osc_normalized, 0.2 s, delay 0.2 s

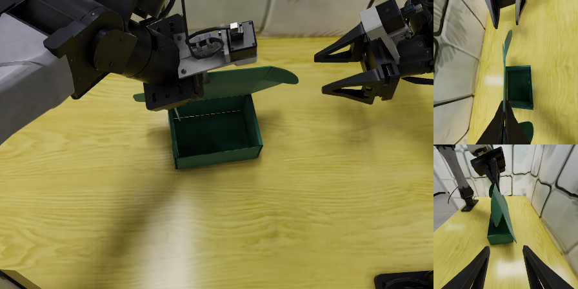R 321 -136 163, -2 97 -25, 100 1 -2, 56. L 287 60 203, 29 -54 -79, -96 -10 -28, 2. Camera -15 83 642, 42 -8 -91, -7 -100 6

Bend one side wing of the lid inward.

[0.000, 0.002, 0.001, 0.000, 0.000, 0.000, -0.20, 0.038, 0.001, 0.013, -0.004, 0.032, -0.002, 1.00]
